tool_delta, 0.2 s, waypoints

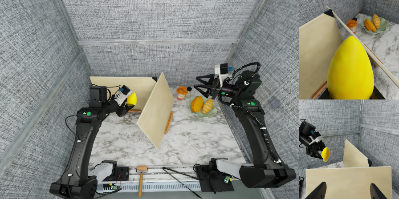R 222 397 433, -92 1 39, 39 3 92, 62. L -113 518 412, 63 50 60, 63 12 -77, 45. Camera 883, -1 77 64, 100 1 0

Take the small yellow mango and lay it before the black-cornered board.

R503498499500500499500 L399508497499465494496
